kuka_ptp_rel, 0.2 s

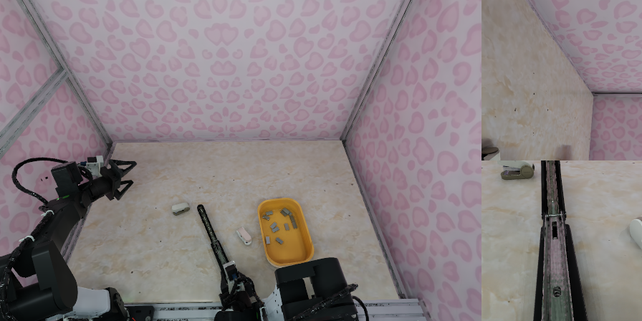R joints 96 104 23 29 64 49, 123 -19 34, 86 37 -35, 39 -92 -1, 38. L joints 20 81 52 -6 53 -47, 393 307 218, 74 -58 -36, 14 -39 91, 93. Camera -116 -56 890, 64 -1 -77, -2 -100 0

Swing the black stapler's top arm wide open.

R: PTP_REL {A1 0.08, A2 1.58, A3 -0.10, A4 1.49, A5 0.17, A6 -0.08}
R: GRIP(0.0)
L: GRIP(93.6)
